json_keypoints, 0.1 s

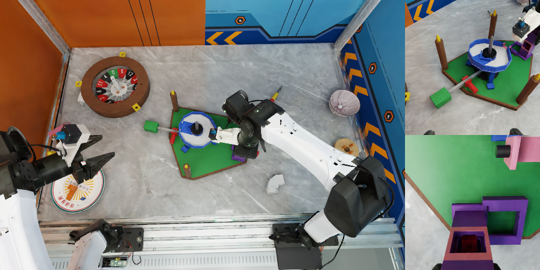R 265 -118 98, 0 1 -100, 97 -24 0, 32. L 225 259 271, 54 -71 -45, -79 -61 2, 54. Camera 33 21 837, 36 -1 -93, -3 -100 0
{"right": {"points": [264.4, -118.6, 217.5, 239.2, -111.3, 97.5, 290.1, -124.2, 97.5]}, "left": {"points": [160.1, 345.0, 324.5, 196.0, 236.8, 271.8, 254.3, 282.1, 270.3]}}

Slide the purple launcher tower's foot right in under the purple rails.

{"right": {"points": [264.9, -118.7, 216.9, 255.2, -116.0, 96.9, 274.6, -121.0, 96.9]}, "left": {"points": [160.1, 344.9, 324.3, 195.9, 236.7, 271.6, 254.3, 282.0, 270.1]}}
